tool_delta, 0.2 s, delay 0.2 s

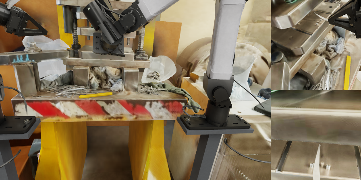R -103 101 669, -22 33 92, 97 2 23, 5. L -289 41 560, 67 38 64, 63 16 -76, 29. Camera 274, 2 37 93, 100 -6 0

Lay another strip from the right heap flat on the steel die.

R503504522493500501495 L500500500500500500501
